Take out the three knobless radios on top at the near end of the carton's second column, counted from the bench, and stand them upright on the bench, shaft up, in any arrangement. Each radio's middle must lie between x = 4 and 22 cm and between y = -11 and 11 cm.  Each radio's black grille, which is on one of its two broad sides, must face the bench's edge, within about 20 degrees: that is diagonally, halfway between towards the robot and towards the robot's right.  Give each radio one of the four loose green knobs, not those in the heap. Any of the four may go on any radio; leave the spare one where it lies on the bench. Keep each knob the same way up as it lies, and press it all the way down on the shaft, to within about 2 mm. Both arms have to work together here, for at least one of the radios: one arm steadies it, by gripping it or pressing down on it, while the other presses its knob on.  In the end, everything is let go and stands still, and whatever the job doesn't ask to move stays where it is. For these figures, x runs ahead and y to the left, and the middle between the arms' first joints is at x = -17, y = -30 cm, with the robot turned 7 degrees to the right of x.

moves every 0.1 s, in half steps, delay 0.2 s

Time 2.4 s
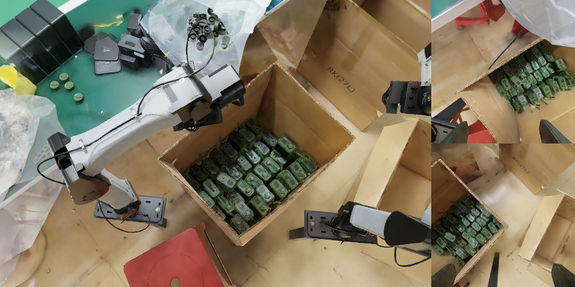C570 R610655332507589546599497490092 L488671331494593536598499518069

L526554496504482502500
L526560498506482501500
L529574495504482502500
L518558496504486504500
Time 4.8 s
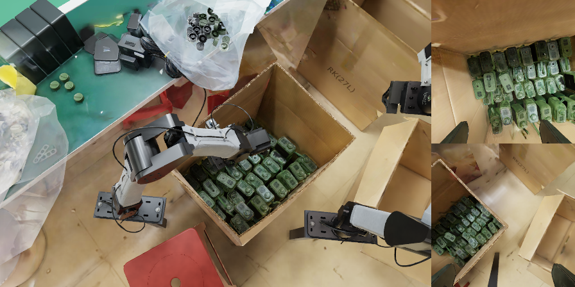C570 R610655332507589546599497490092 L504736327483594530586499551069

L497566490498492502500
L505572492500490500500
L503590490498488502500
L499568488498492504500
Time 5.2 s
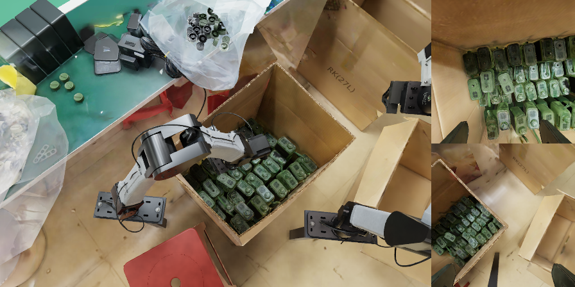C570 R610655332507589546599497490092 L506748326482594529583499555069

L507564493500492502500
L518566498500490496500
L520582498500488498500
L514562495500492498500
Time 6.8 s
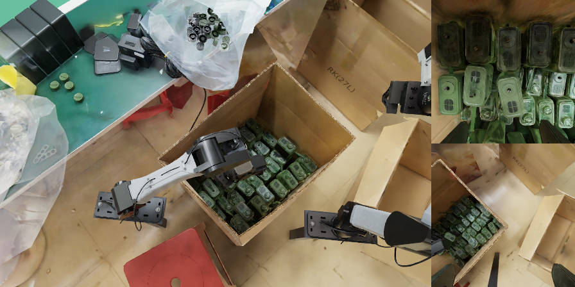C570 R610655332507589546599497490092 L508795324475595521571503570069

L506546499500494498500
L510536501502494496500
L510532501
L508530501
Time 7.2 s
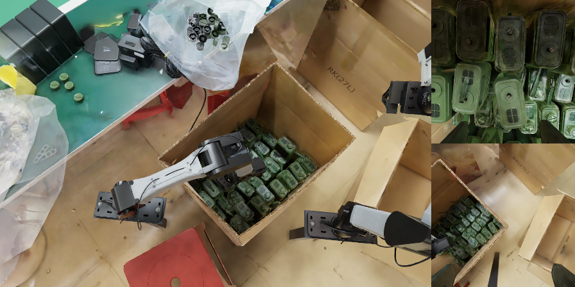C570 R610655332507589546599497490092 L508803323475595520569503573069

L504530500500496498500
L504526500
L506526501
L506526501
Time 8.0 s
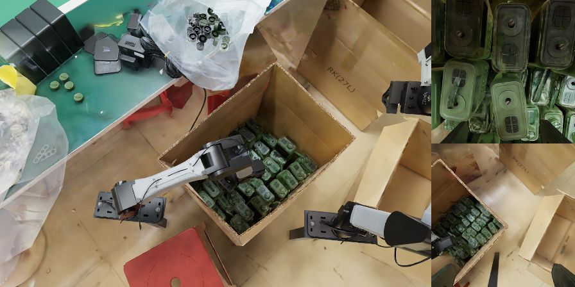C570 R610655332507589546599497490092 L508810323475595519567503574069

L504510502
L502510500
L502510500
L502510500
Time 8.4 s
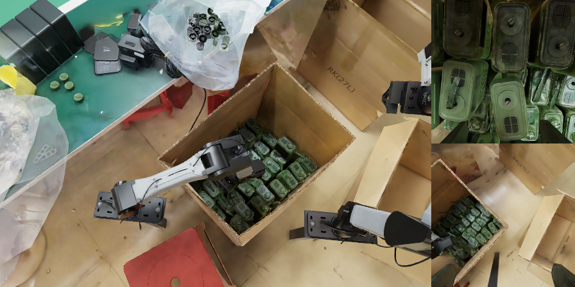C570 R610655332507589546599497490092 L508810323475595519567503574069

L502510500
L502510500
L502510500
L502510500
L502508500
L502504500
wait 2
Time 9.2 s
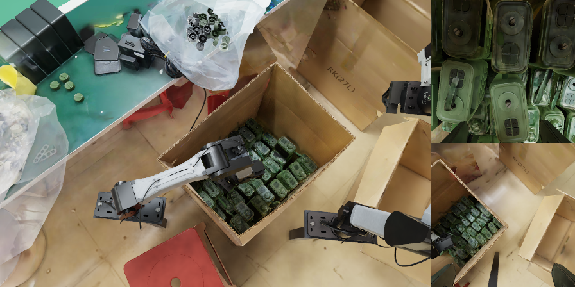C570 R610655332507589546599497490092 L508811323475595519567503575069

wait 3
L508516505
L511532507
L509542507
L502544504
L494540501
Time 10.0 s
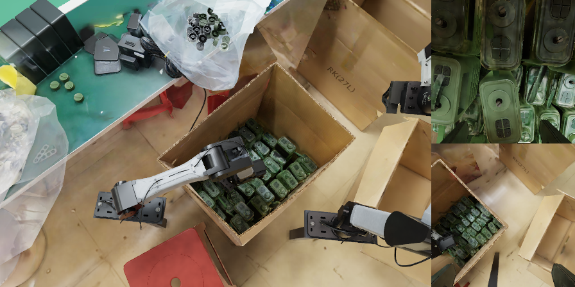C570 R610655332507589546599497490092 L511815324478595520567500575069

L492536499
L492536499
L492536499
L490536499
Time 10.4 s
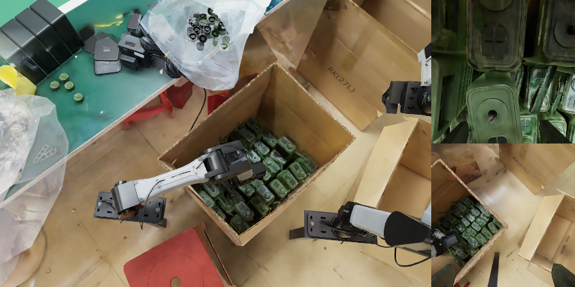C570 R610655332507589546599497490092 L512822324478595520567500575069

L490534499
L490520499
L492508499
L494500501500500504461
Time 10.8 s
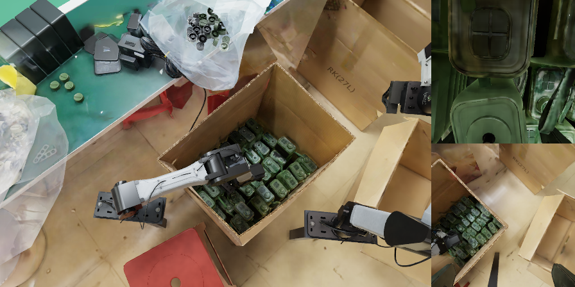C570 R610655332507589546599497490092 L512828324478595520567500575069

L496498502500500504461
L496498502500500502482
L496498502500500502482
L496498502500500502482
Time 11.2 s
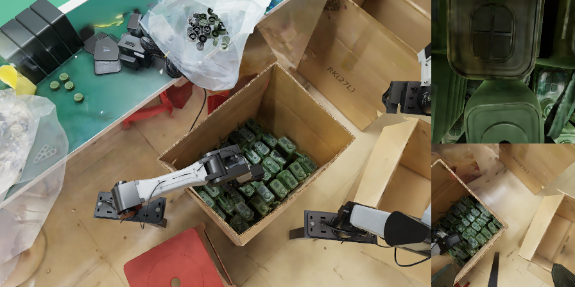C570 R610655332507589546599497490092 L512829324477595520566501575049

L499482506
L501464508
L505446511
L513428515
L530392521
L540364526505500494490
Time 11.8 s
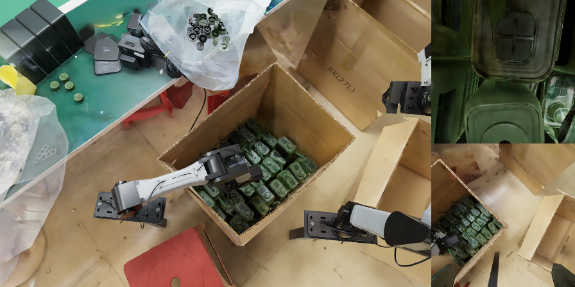C570 R610655332507589546599497490092 L508828323474595518566504575049

L540342528505504492490
L532332527505508492490
L516330526502518496490
L506332527502526498490
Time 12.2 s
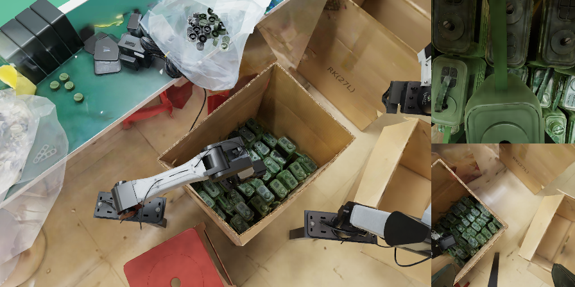C570 R610655332507589546599497490092 L510811323475595518567504574049

L497336528502532498490
L493336530504536498490
L493356528504534500490
L495378528506530501490
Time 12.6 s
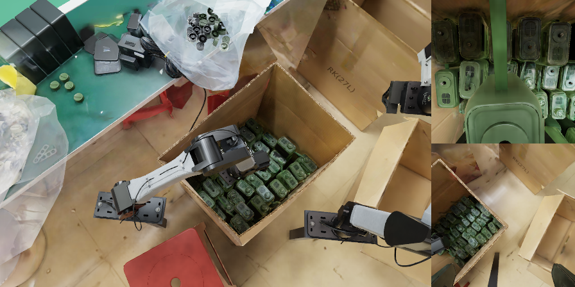C570 R610655332507589546599497490092 L510787325478596520574503567049

L496420522506522501490
L492450517506514503490
L491468515504508502490
L491470515506506503490
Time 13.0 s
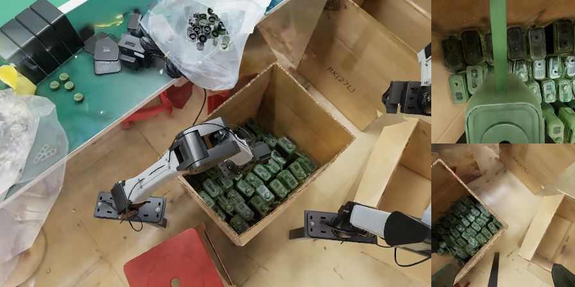C570 R610655332507589546599497490092 L511773327482596522582502557049

L493470515506504501490
L495470516506504501490
L497470516506502501490
L499468516506502499490
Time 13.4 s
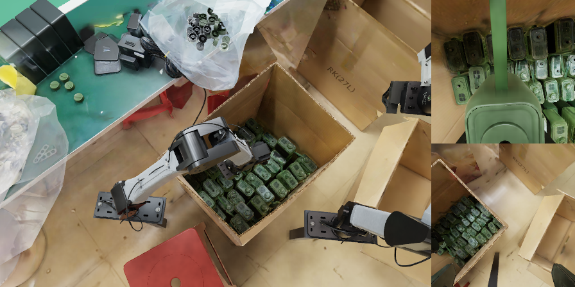C570 R610655332507589546599497490092 L510773326482596522583503556049

L499468516506502499490
L499468516506502499490
L499468516506502499490
L499468516506502499490
L501472516506502499490
L501482512
L497492506
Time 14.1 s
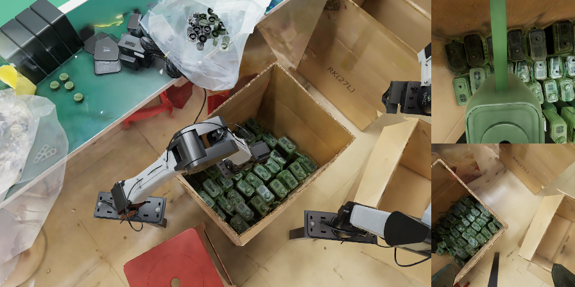C570 R610655332507589546599497490092 L510771327482596523583502555049

L494498499
L496498500
L496498500
L496498500
L496498500
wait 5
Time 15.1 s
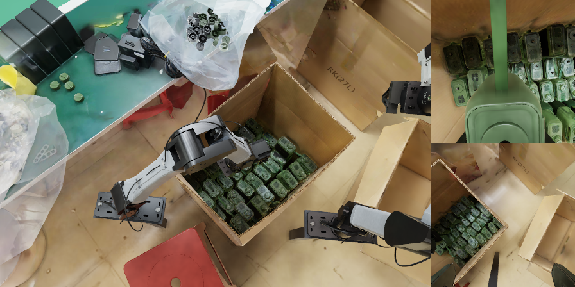C570 R610655332507589545599497490092 L510769328483595524583501555049

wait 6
L498484500500504500490
L494468499500508500490
L490428501500518500490
L486396501500528500490
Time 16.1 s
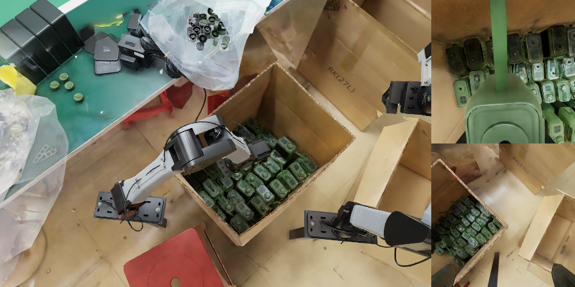C570 R610655332507589545599497490092 L509768328482595524584502554049

L484374503500534498490
L486368505502538496490
L482370504502540498490
L478372502500542502490
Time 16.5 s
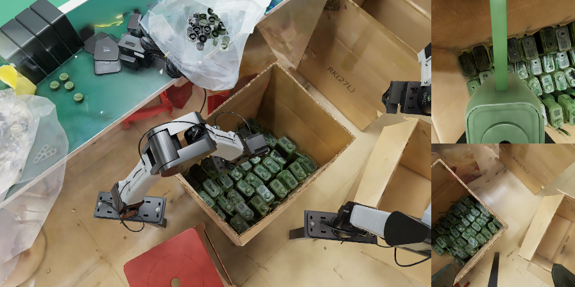C570 R610655332507589545599497490092 L506749327486596526590501543049

L478374502500542502490
L482374502500542500490
L486372501500542500490
L494368503500544498490
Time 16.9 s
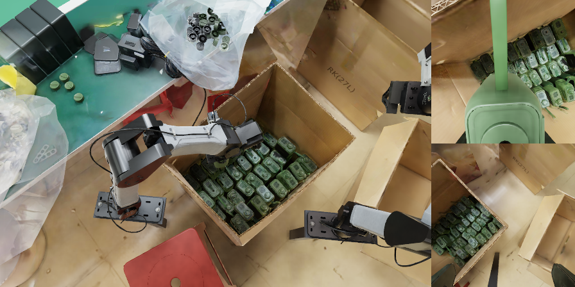C570 R610655332507589545599497490092 L500726327491595528597502524049

L505360509501542492490
L507358509501540490490
L503358506499538490490
L499360506499538492490
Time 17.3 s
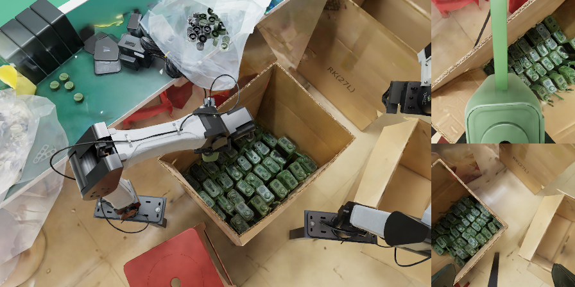C570 R610655332507589545599497490092 L494704326494595529600505505049

L493362509499540492490
L489362511499542490490
L481370514503544486490
L476376516506548482490
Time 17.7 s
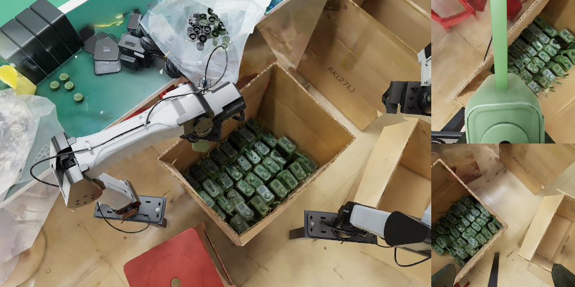C570 R610655332507589545599497490092 L489680327499596529599505487049

L466394519512552481490
L462406521516556481490
L454434522515558489490
L453452526514560495490
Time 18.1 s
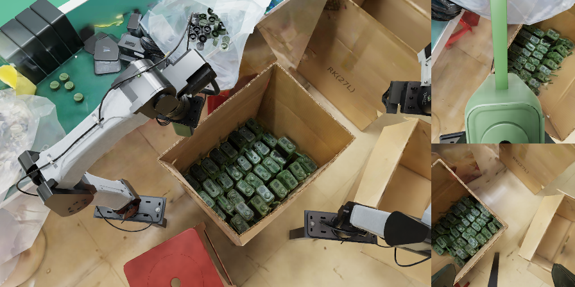C570 R610655332507589545599497490092 L479661330511594532595499469049

L472472522510554499490
L474486524506548503490
L467494529504544502490
L455498536506540503490
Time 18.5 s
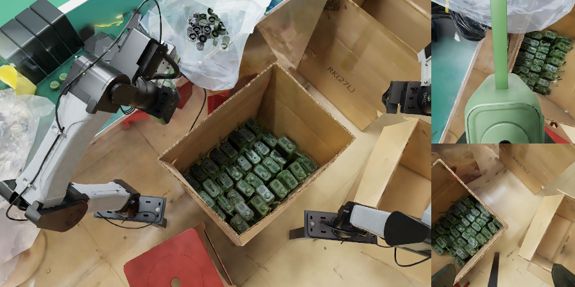C570 R610655332507589545599497490092 L467654335519591536587502451049

L474496526506536501490
L481502532504538500490
L480508546500538500490
L468514563500536502490
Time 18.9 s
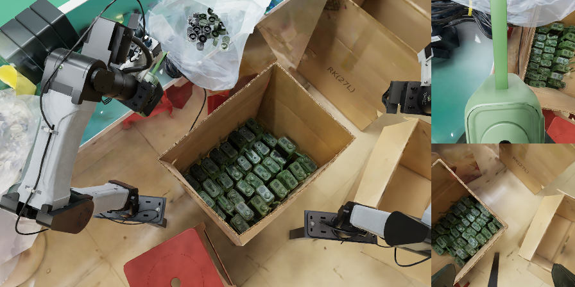C570 R610655332507589545599497490092 L457654339519591537581507441049

L487512555498532500490
L508510563496526496490
L522504568497520492490
L521510572495514489490
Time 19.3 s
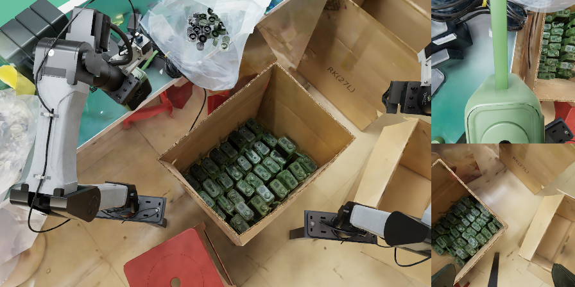C570 R610655332507589545599497490092 L449657345518593533574510433049

L520512566493510489490
L519506554495506489490
L522508544497506490490
L521512532495504489490
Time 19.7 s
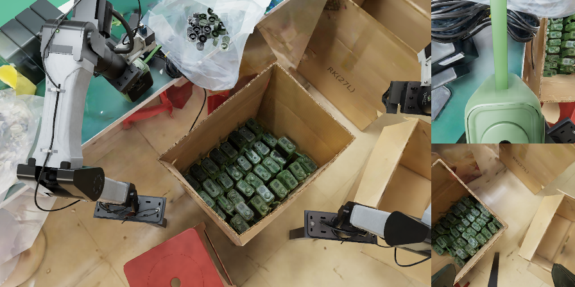C570 R610655332507589545599497490092 L448660353518594528570507429049

L521514530493504489490
L521516530493504489490
L522516528493504489490
L522516526493502489490
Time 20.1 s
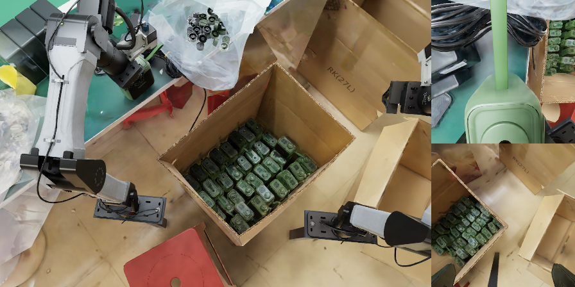C570 R610655332507589545599497490092 L449662355518595525570506428049

L522516526493502489490
L520512524495502489490
L520510524495502487490
L520506522497502488490
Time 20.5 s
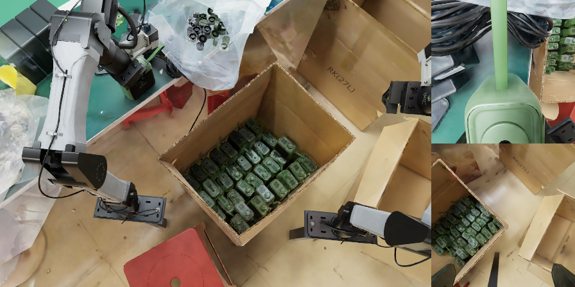C570 R610655332507589545599497490092 L449664356517596522570504428049

L520506522497502488490
L520504520497502488490
L520504520497502488490
L520504522497502488490
L520504522497502488490
L520504520497502488490
L520504520499502488490
L520504520499502488490
L520504520497502488490
L520504520497502488490
L520504520499502488490
L520504520499502488490
L520504520497502488490
L520504520497502488490
L520504520499502488490
L520504520499502488490
L520504520497502488490
L520504520497502488490
L520504520499502488490
L520504520499502488490
L520504520497502488490
L520504520497502488490
L520506520497502488490
L520508520497502490490
L520512520495502489490
L520514520495502489490
L520514520495502489490
L520512520495502489490
L520512520495502489490
L520512520495502489490
L520512520495502489490
L520512520495502489490
L517506516497502490490
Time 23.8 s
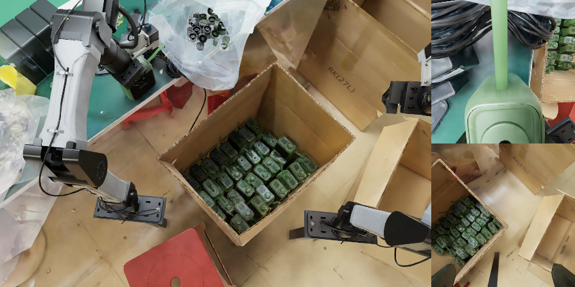C570 R610655332507589545599497490092 L449665357518596520570503428049

L517502514499502490490
L517502514499502490490
L515502515499502492490
L515502513499502492490
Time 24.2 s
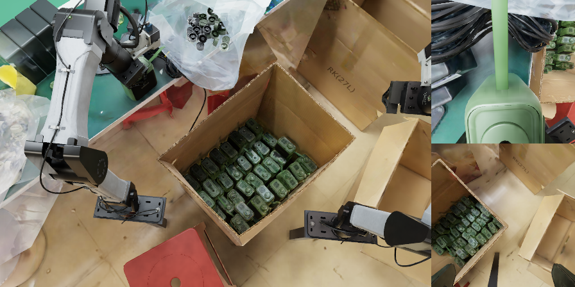C570 R610655332507589545599497490092 L450666357519596519569501428049

L513502515499502492490
L513502513499502492490
L513502513501502492490
L513502515499502492490
L513502513499502492490
L513502513499502492490
L513502513499502492490
L515502513499502492490
L513502513499502492490
L513502513499502492490
L515502513499502492490
L513502513499500492490
L513502513499500492490
L513502513501502492490
L513508513499502492490
L513514513499500492490
L513514513499500492490
L513514509497500492490
L511512507497502494532
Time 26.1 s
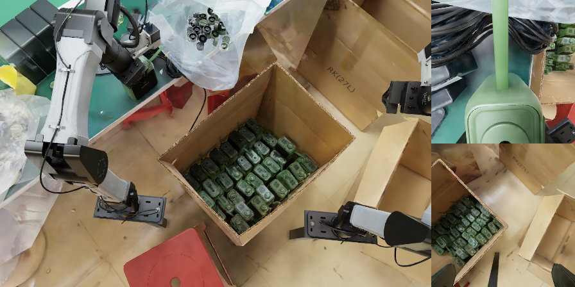C570 R610655332507589545599497490092 L450666358519596520569501428049

L511514507497502494532
L511512507497500494520
L511512507497500494500
L511510507497500494500
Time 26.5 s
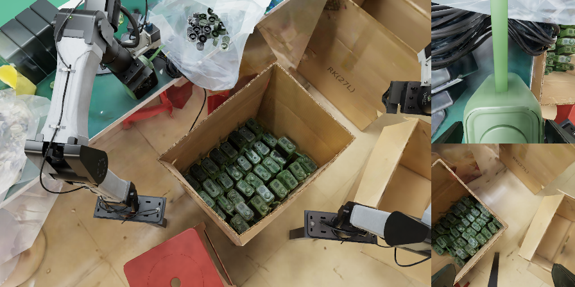C570 R610655332507589545599497490092 L450666358519596520569501428079

L511510507497502494500
L502488496505502492500
L491466487511502493500
L477430470527502492500
L468402459541502494500
L473410465537488491500
L484434476523474488500
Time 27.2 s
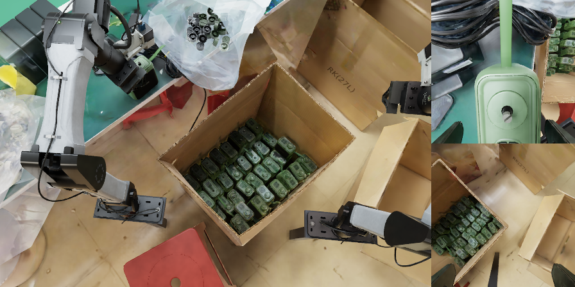C570 R610655332507589545599497490092 L446661355519594527570506429079

L478466494509462487500
L466482503501452486500
L455492508497446488463
L453496510497444490463
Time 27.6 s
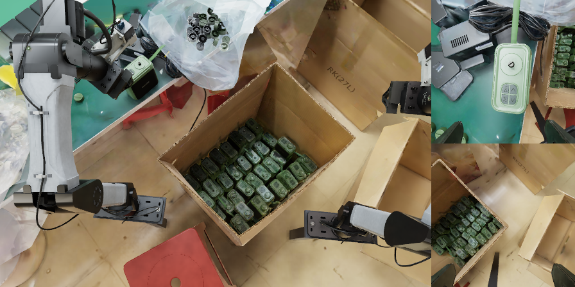C570 R610655332507589545599497490092 L441651350517589542578514439079

L447502513495444489483
L438508516493442491500
L430518524495442491500
L425526529497444492500
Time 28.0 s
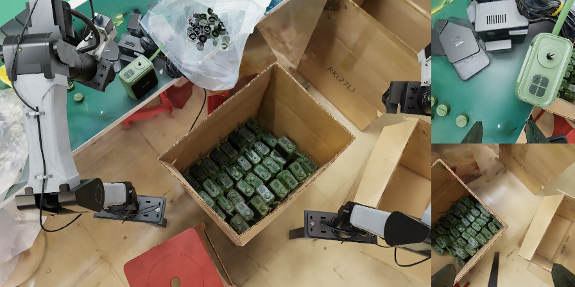C570 R610655332507589545599497490092 L433651350508589544592510463043

L427530531501444494500
L433538526503446494500
L437538524505446494500
L436536518507444495500
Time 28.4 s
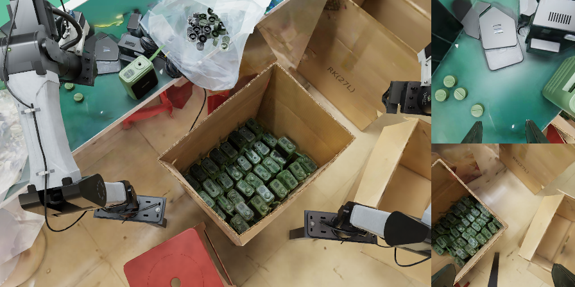C570 R610655332507589545599497490092 L421653353497589546599508490043

L430532516511444495500
L424532517511442495500
L428536513511442495500
L436540514511444495500
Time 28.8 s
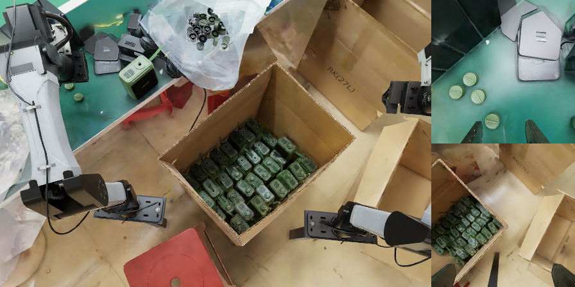C570 R610655332507589545599497490092 L410658357485586548598507517043

L449542509511444495500
L457538506510442497500
L470538501512442497500
L480536498512446497500
